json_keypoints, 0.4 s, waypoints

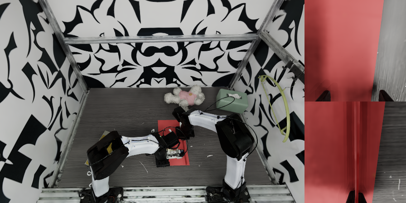R 299 -127 17, -2 1 -100, 0 -100 -1, 3. L 166 -2 22, -1 -17 -98, -100 -5 2, 52. Camera -115 60 883, 63 -1 -77, -2 -100 -1
{"right": {"points": [300.5, -128.0, 136.7, 298.7, -115.6, 16.8, 298.7, -138.7, 16.7]}, "left": {"points": [167.4, 18.5, 140.6, 129.9, -4.2, 23.2, 202.1, -0.3, 21.6]}}

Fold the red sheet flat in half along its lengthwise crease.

{"right": {"points": [299.8, -130.7, 134.8, 298.1, -122.2, 14.7, 298.1, -142.1, 14.9]}, "left": {"points": [167.2, 23.5, 125.9, 132.9, 6.1, 6.8, 204.1, 11.2, 7.0]}}
